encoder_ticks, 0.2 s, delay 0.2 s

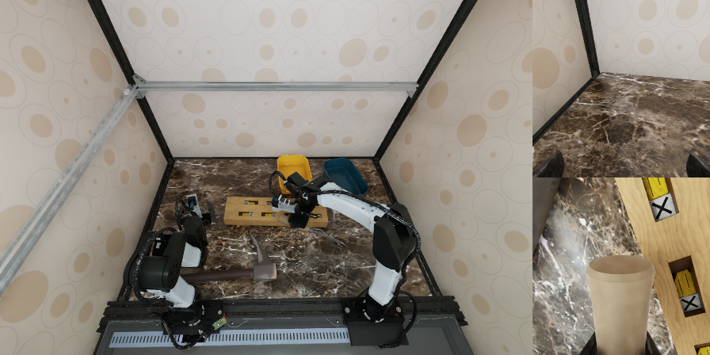R joints 38 107 85 -61 -7 -27, 285 -53 111, 2 19 -98, 91 -40 -6, 32. L joints -3 91 12 70 -19 1, 362 341 130, 95 28 -14, 28 -96 -6, 93. Camera -127 72 886, 64 -2 -77, -2 -100 1
2484,3266,3021,1356,1964,1736,32,2010,3078,2183,2850,1828,2058,93

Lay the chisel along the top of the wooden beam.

2460,3455,3344,1169,1930,1617,0,2010,3078,2183,2850,1828,2058,93
